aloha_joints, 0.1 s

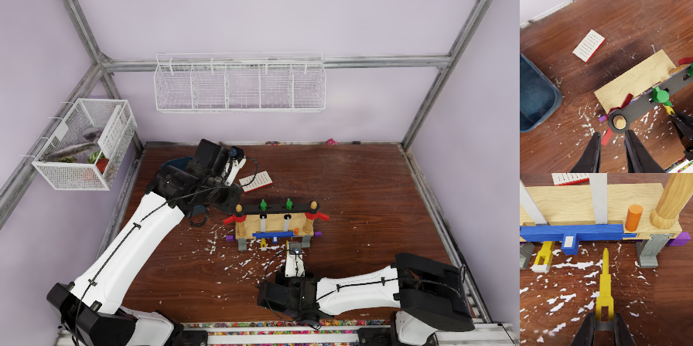R joints 78 97 46 -20 51 69, 195 -29 57, 81 3 -59, 1 -100 -3, 15. L joints -31 79 90 -65 -1 0, 298 133 279, 49 -29 -82, -51 -86 0, 24. Camera -121 63 886, 63 -1 -78, -1 -100 0
[-0.534, 1.384, 1.563, -1.129, -0.013, 0.001, 0.28, 1.365, 1.698, 0.811, -0.358, 0.888, 1.201, 0.17]

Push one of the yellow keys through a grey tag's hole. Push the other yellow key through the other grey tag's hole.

[-0.534, 1.384, 1.563, -1.129, -0.013, 0.001, 0.27, 1.361, 1.722, 0.813, -0.331, 0.887, 1.163, 0.00]
